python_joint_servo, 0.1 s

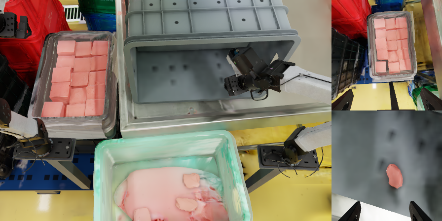R joints 47 76 49 -36 13 19, 240 -241 77, 46 18 -87, 41 -91 3, 66. L joints 13 75 97 -83 6 11, 270 486 277, 48 1 -88, 1 -100 -1, 95. Camera -317 7 938, 45 0 -89, 3 -100 2
right.servo_j([0.815, 1.320, 0.857, -0.635, 0.221, 0.324])
right.gripper.move(0.066)
left.servo_j([0.232, 1.317, 1.689, -1.455, 0.102, 0.197])
left.gripper.move(0.095)

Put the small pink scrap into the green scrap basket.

right.servo_j([0.777, 1.350, 0.880, -0.580, 0.203, 0.305])
right.gripper.move(0.064)
